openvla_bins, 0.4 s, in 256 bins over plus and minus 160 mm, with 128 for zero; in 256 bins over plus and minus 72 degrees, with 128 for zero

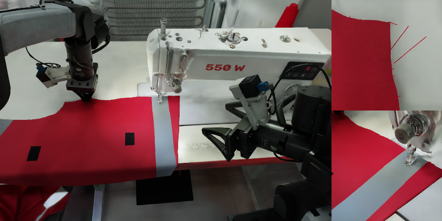R 116 19 504, -72 -25 65, 66 -54 52, 92. L -230 -39 678, -15 65 75, -4 -76 65, 9. Camera 530, 6 -64 -76

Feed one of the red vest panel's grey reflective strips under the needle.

128 128 128 128 128 128 255 128 128 128 128 128 128 0
